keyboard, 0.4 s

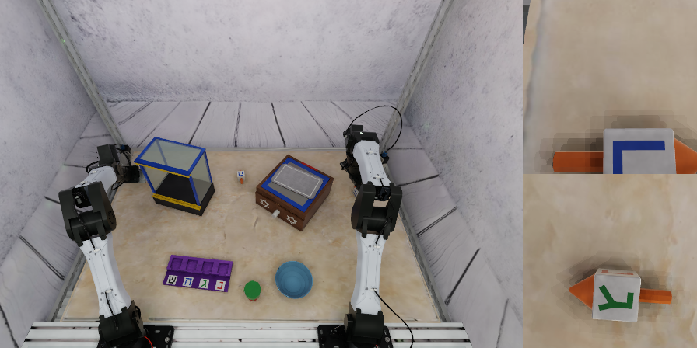R 360 791 641, 32 94 11, 31 1 -95, 92. L -525 850 722, -5 78 63, 100 1 7, 92. Camera 879, 0 76 65, 100 0 0

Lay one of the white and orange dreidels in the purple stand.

L> f11 w9
